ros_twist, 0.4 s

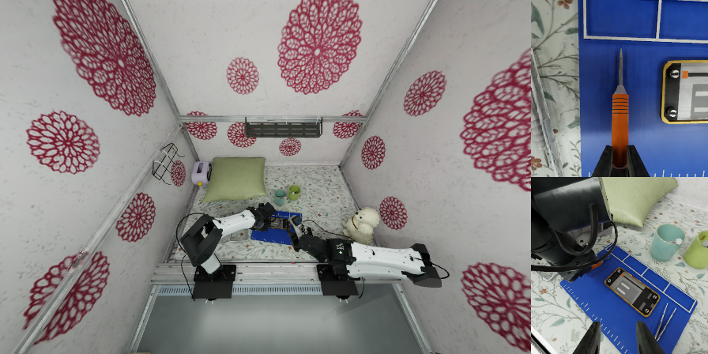R 148 -62 196, 71 48 -52, 57 -82 2, 30. L 229 89 50, 27 -4 -96, -13 -99 1, 14. Camera -127 64 887, 66 -1 -75, -1 -100 1

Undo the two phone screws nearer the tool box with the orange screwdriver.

right_twist: {linear: {x: 0.000, y: 0.000, z: 0.000}, angular: {x: 0.00, y: 0.00, z: 0.00}}
right_gripper: {position: 0.031}
left_twist: {linear: {x: -0.004, y: 0.002, z: -0.023}, angular: {x: 0.05, y: 0.27, z: 0.01}}
left_gripper: {position: 0.011}
